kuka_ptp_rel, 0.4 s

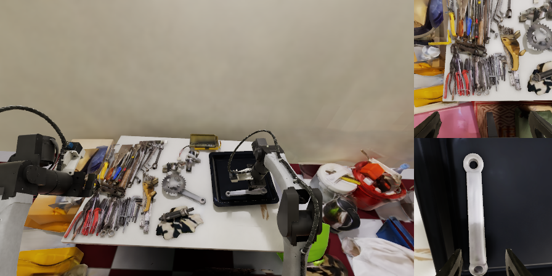R joints 5 125 108 -68 -7 -89, 441 -239 83, 8 13 -99, 99 8 9, 46. L joints 12 76 99 -85 6 12, 271 341 312, 47 0 -88, -1 -100 0, 93. Camera -42 -30 858, 70 -1 -71, 2 -100 4

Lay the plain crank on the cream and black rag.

R: PTP_REL {A1 0.03, A2 0.05, A3 0.04, A4 -0.19, A5 0.03, A6 0.14}
R: GRIP(46.2)
